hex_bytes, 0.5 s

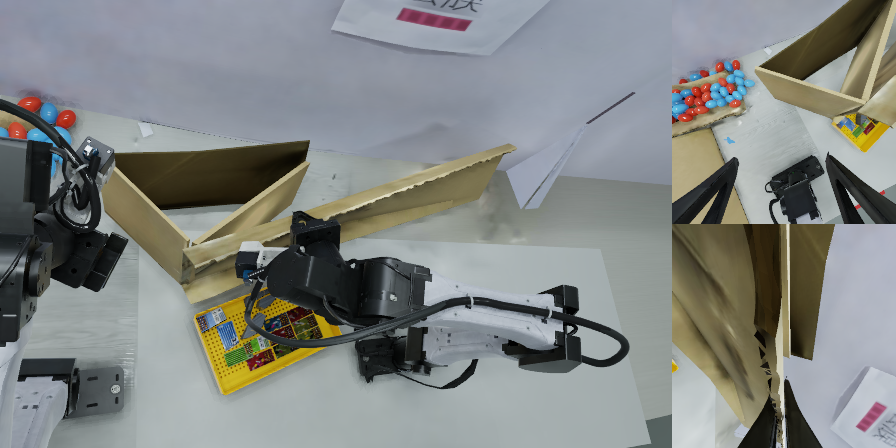R 213 674 246, -15 58 80, -30 -80 53, 4. L -83 630 178, 17 90 41, 93 0 -37, 88. Camera 917, 36 88 32, 93 -38 0

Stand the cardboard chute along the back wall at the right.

7FC8017FE8097FE807FFF80080080080080080008D
